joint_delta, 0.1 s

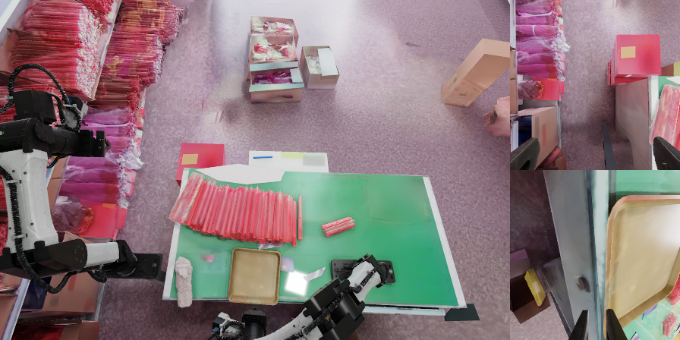R joints 122 134 103 -79 28 40, -126 -34 29, 56 -3 -82, 82 -4 57, 15. L joints 14 77 98 -83 5 12, 275 437 315, 48 2 -88, 1 -100 -2, 94. Camera -126 -25 967, 46 0 -89, 2 -100 1

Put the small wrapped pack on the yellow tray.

R520363364517491491509
